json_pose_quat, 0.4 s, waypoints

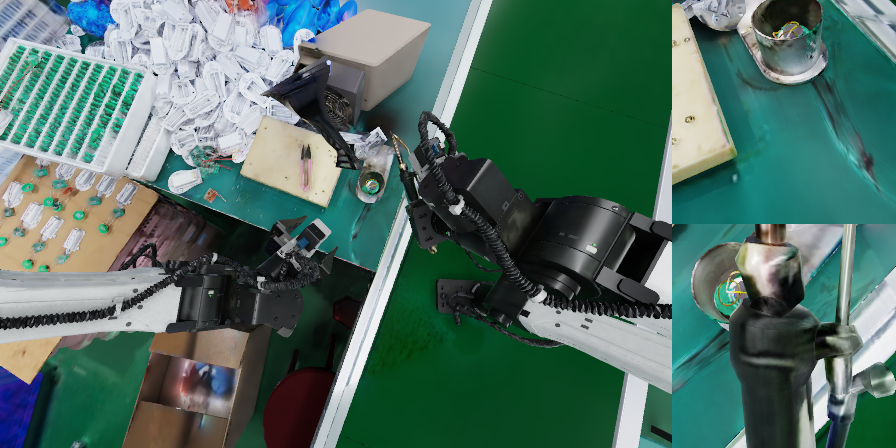R 164 -136 124, 41 21 -89, 43 -90 -2, 32. L 109 48 68, 67 -53 -53, -67 -74 -10, 84. Camera 51 0 552, 17 3 -99, 5 -100 -2
{"right": {"position": [0.164, -0.136, 0.124], "rotation": [0.061, -0.948, -0.214, -0.229], "gripper": 0.032}, "left": {"position": [0.109, 0.048, 0.068], "rotation": [0.133, 0.807, -0.336, 0.468], "gripper": 0.084}}

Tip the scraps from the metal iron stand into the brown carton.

{"right": {"position": [0.184, -0.156, 0.149], "rotation": [0.030, -0.965, -0.141, -0.220], "gripper": 0.000}, "left": {"position": [0.126, 0.006, 0.080], "rotation": [0.142, 0.804, -0.221, 0.533], "gripper": 0.083}}
